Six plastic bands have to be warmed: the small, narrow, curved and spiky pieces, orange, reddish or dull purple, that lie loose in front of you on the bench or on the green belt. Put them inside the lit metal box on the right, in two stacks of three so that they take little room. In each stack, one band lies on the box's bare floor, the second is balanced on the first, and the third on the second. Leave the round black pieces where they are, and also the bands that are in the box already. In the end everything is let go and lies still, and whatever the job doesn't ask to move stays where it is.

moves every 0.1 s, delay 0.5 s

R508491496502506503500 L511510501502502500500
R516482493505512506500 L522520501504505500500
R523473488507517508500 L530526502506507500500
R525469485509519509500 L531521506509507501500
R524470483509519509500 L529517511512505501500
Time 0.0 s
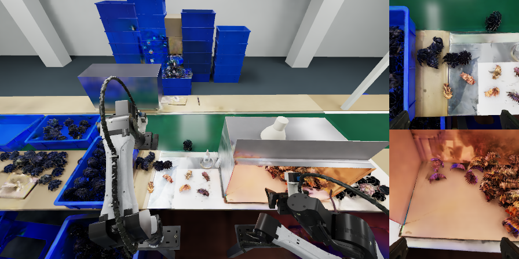C545 R585646316495556583600499506093 L451626351501589546600498500093

R523472481509518508500 L529518513512505500500
R521473479510517507500 L529519513512504500500
R521473477510518507500 L529518514513504499500
R520474474510518506500 L530517514513504499500
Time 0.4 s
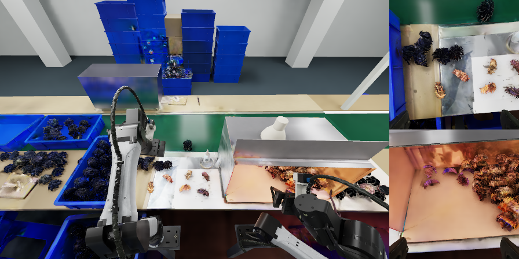C545 R591639313505551586599507490093 L461636349507589544600497491093

R519474472511518506500 L529517515513504498500
R517475469511519505500 L530517515513504498500
R515475468511519504500 L531517515513504498500
R513476465512519504500 L532516515514505497500
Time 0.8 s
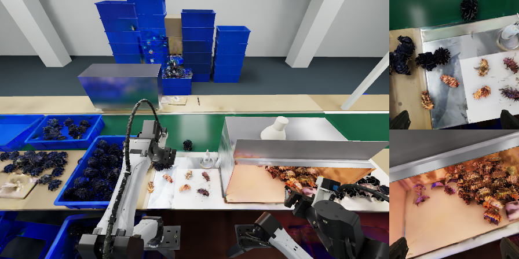C545 R599630307520543588594517471093 L471646349511587548598498482093

R510476464512518503500 L532515515514505497500
R507478463512518503500 L532514516514504496500
R505478461513518502500 L533513516514504496500
R502479460513518501500 L534514516513504496495
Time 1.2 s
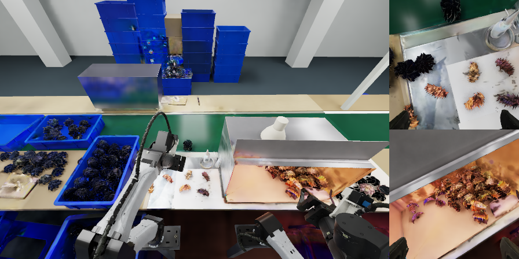C545 R604622297536535586584527454093 L481657350515584551597498474093

R499480459513519501500 L534517516512505496495
R499487471509513500500 L535518516512505495500
R499493483506506500500 L535517516513505494500
R501499494 L537516516513505494500
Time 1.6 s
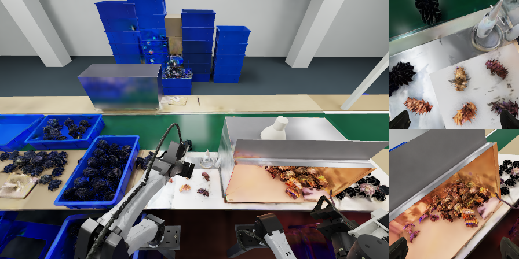C545 R607614285553525581572536441093 L491666350521581555594499466093

R501500496 L536512516513505494500
R501500496 L528504515511503494500
R501500496 L524500515511502493500
R501500496 L521499514510501494500
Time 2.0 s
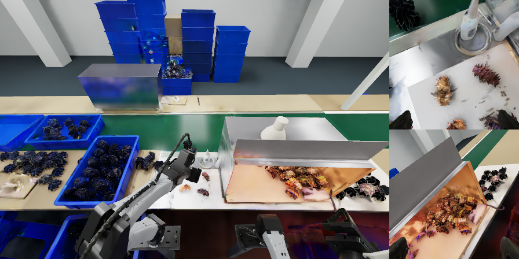C545 R606609276566519573561543433093 L501676351527578557591500458089

R501500497 L520502511508502495500
R501499498 L517503508507502496500
L514500508507501496500
L511497507506500496500
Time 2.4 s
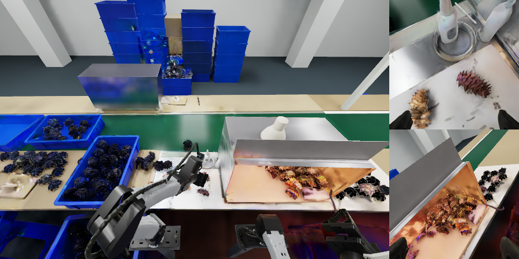C545 R606609276566518573562543434093 L510683352532574559588500452089

L509497507506500497500
L509498506505500497500
L509501505504501498500
L509502505504501498500
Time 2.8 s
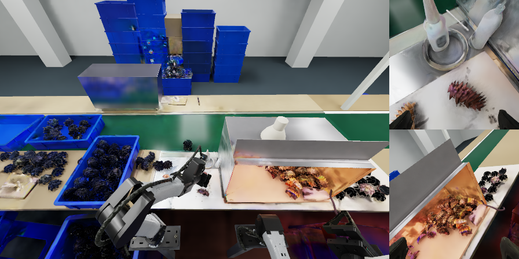C545 R607609275566517573562544435093 L514686353536571561586500450089

L508501504504501498500
L507499504504500498500
L505497504504500498500
L504496504503500498500
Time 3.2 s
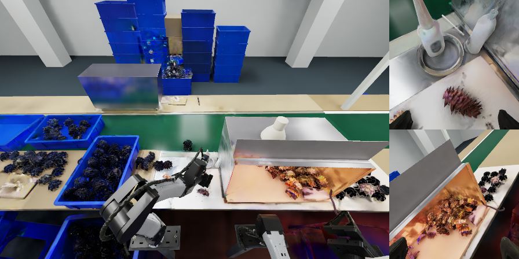C545 R607609275566517573561544434093 L516687354538569562586499449089

L503496503503499499500
L502497503
L502497503
L502498503
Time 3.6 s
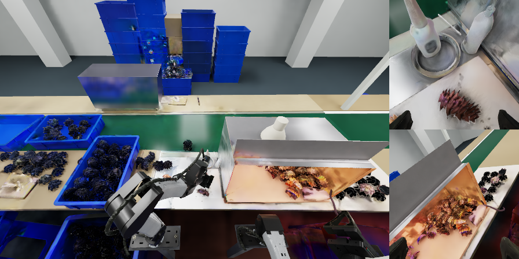C545 R607609275566517573561544435093 L518688354539568562585499448089

L501498502
hold
hold
hold
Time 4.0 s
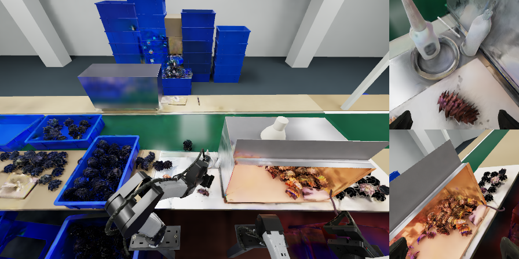C545 R607609275566517573561544435093 L518688355539567564585500448089

hold
hold
L502507498500504500500
L503513497500508500500
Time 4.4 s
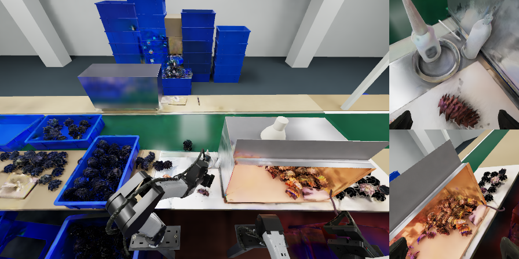C545 R607609275566517573561544435093 L519687355539566565586500449089

L504518498500508500500
L506518500500507500500
L506508503501504498500
L506505505502503498500
L505504505502503498500
L504506504
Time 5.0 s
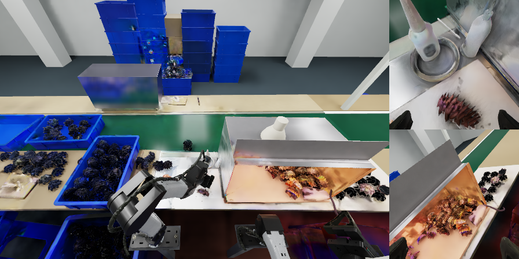C545 R607609275566517573561544435093 L518691354540567563584501446089

L503507503
L502506503
L502505502
L502505502
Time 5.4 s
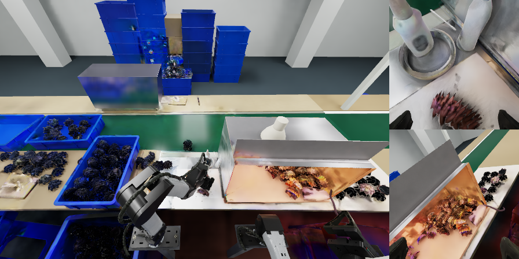C545 R607609275566517573561544435093 L520695355541566563583501445089

L502505502
L502506502
L502505502
L501503501
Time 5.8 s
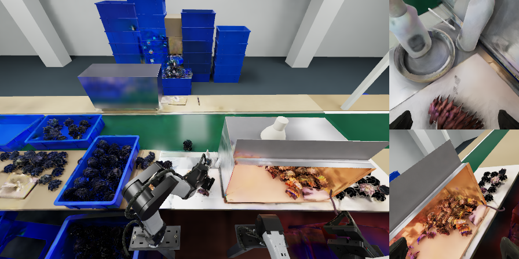C545 R607609275566517573561544435093 L520697356541566563583501444089

hold
hold
hold
L500502500
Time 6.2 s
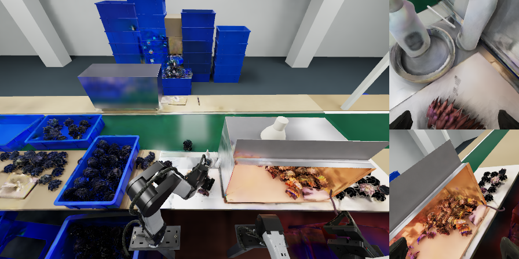C545 R607609275566517573561544435093 L521699356542566563583501444089

L500502500
L500502499
hold
hold
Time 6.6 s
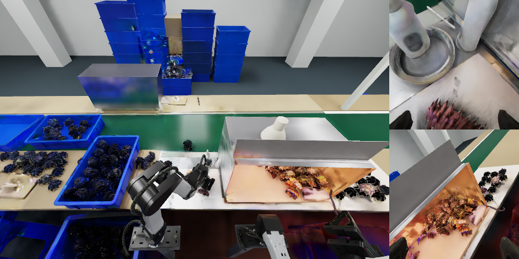C545 R607609275566517573561544435093 L521698356542565563583501444089

hold
hold
hold
L500500500500499500460
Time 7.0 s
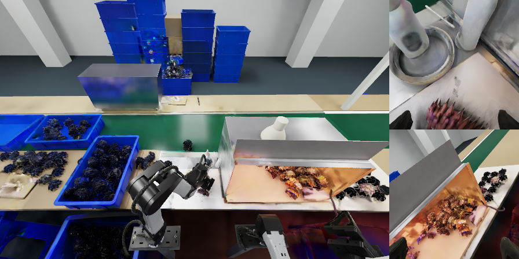C545 R607609275566517573561544435093 L521699356543566562582500443089

L500500500500499500460
L500500500500499500467
L500501500499499500480
L499501500499499500480
L499500500500499500480
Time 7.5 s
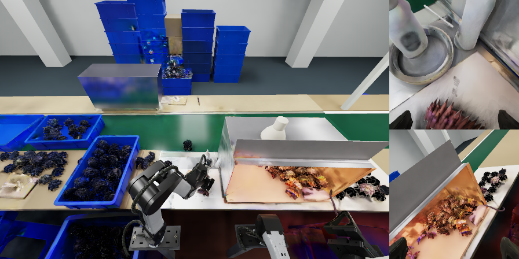C545 R607609275566517573561544435093 L521699356543566562582500442070

L500486499
L500471498
L500459491502499499490
L504451485504499497490
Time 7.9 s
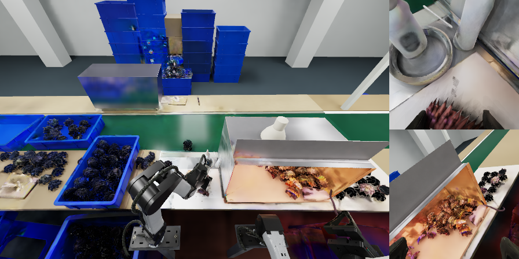C545 R607609275566517573561544435093 L521699356544566561582500442058

L505459475504498497490
L502470468503497498490
L499481463503496499490
L496489460503495499490
L496493460504494499490
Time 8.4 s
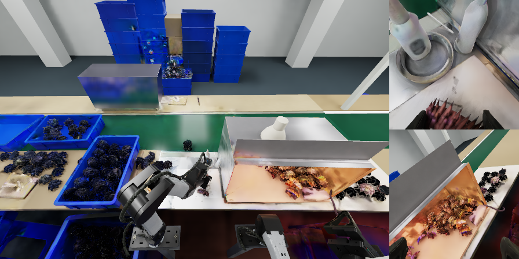C545 R607609275566517573561544435093 L521689354545563563582499442058

L497493463505493498490
L501494465506492498490
L503494468506491497490
L508495470505490497490
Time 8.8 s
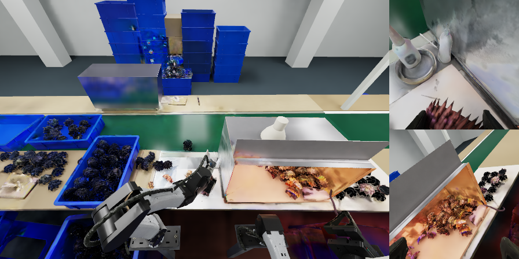C545 R607609275566517573561544435093 L525680342549558565580499440058

L510495473505489498490
L517497478504489499490
L525490483504489497490
L532488490503489496490
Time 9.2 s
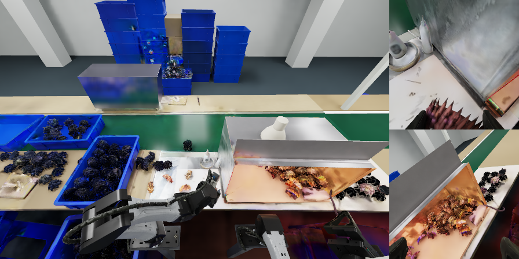C545 R607609275566517573561544435093 L530678325552553567579500439058

L535489493502490497490
L537492500500491499490
L538494505499492501490
L536496513497493502490
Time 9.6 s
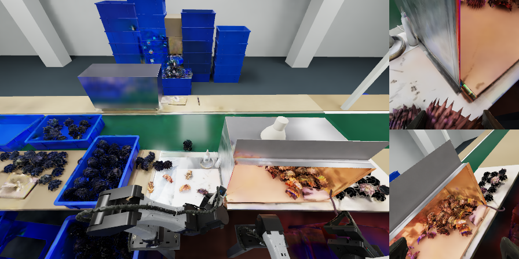C545 R607609275566517573561544435093 L538680316549552570582502442058

L535498518496494504490
L532501525495495505490
L532503525494497506490
L531505525494498506490
